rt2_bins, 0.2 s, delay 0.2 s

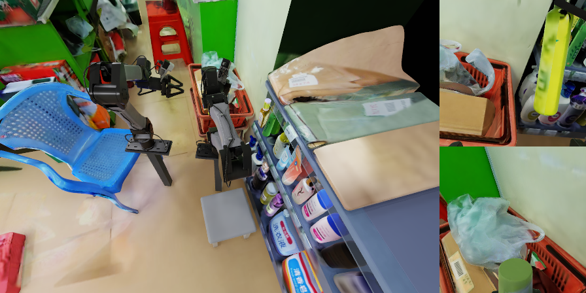R 246 -165 225, 94 -19 -29, -25 -95 -20, 21. L 244 40 165, 23 -93 -28, -92 -30 26, 76. Camera -498 -226 786, 56 6 -83, 10 -99 0

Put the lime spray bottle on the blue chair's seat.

0 132 147 127 126 127 145 215 128 128 128 128 128 128 44
